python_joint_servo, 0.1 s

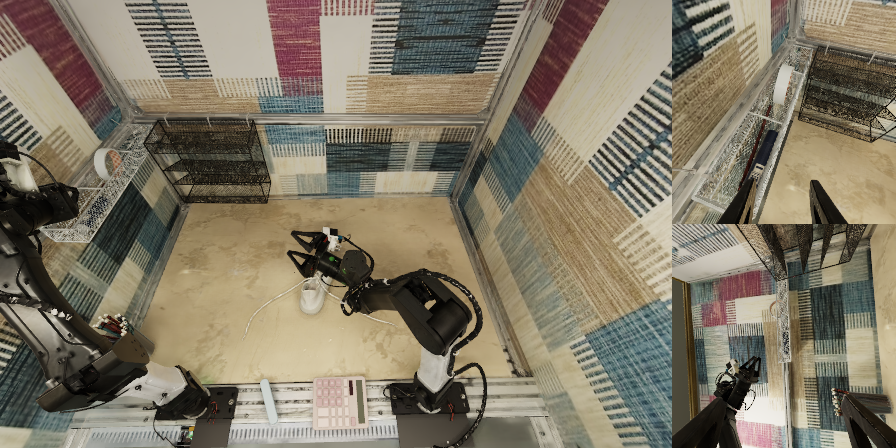R joints 39 103 44 72 -23 104, 337 48 244, 46 87 19, -6 25 -97, 85. L joints 41 86 127 -69 21 10, 308 490 478, 85 27 -44, 31 -95 1, 40. Camera -113 -64 884, 63 -1 -78, -2 -100 -1
right.servo_j([0.679, 1.797, 0.773, 1.251, -0.402, 1.816])
right.gripper.move(0.085)
left.servo_j([0.718, 1.499, 2.212, -1.198, 0.372, 0.171])
left.gripper.move(0.040)

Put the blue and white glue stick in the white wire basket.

left.servo_j([0.720, 1.495, 2.217, -1.189, 0.371, 0.166])
